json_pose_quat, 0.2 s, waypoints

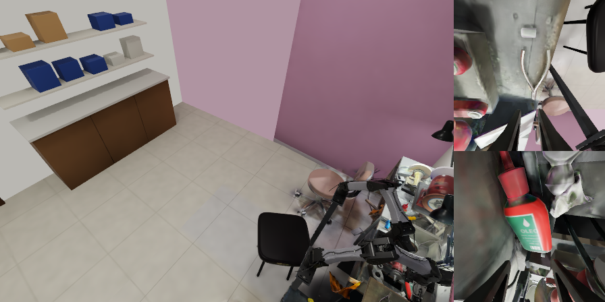R 477 -87 65, 22 25 -94, -97 0 -23, 61. L 290 41 52, -4 14 -99, -100 -5 3, 26. Camera -104 -964 1348, -44 58 -68, 80 60 0
{"right": {"position": [0.477, -0.087, 0.065], "rotation": [0.168, -0.707, 0.687, 0.006], "gripper": 0.061}, "left": {"position": [0.290, 0.041, 0.052], "rotation": [0.035, -0.722, 0.688, 0.062], "gripper": 0.026}}

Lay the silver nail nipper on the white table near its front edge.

{"right": {"position": [0.475, -0.088, 0.062], "rotation": [0.167, -0.711, 0.683, 0.004], "gripper": 0.060}, "left": {"position": [0.289, 0.044, 0.052], "rotation": [0.042, -0.724, 0.685, 0.066], "gripper": 0.025}}
